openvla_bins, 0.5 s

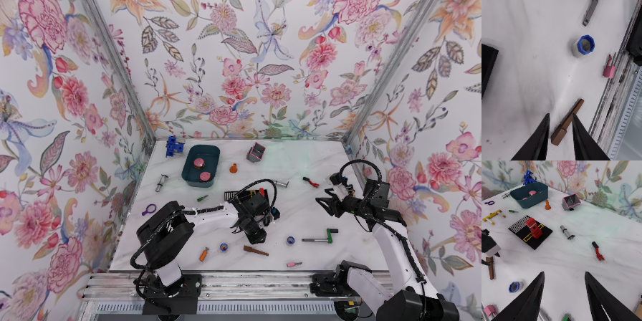R 317 136 789, -54 -13 83, 77 -48 42, 57. L 78 304 818, 42 64 64, 39 51 -77, 33. Camera 882, 1 -63 -77

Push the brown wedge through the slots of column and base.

128 128 128 128 128 128 157 134 135 119 145 136 195 87
